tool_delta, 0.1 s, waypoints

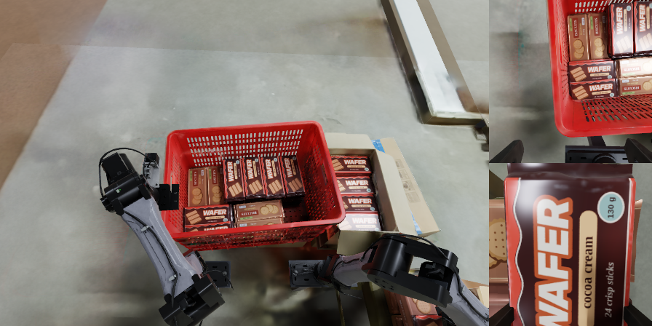R 562 865 -49, 34 94 1, 4 0 -100, 77. L -244 716 282, -1 93 36, 100 0 3, 91. Camera 1480, 0 88 48, 100 0 0

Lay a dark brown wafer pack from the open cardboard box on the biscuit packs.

R497502506501499500494 L500500500499500500501
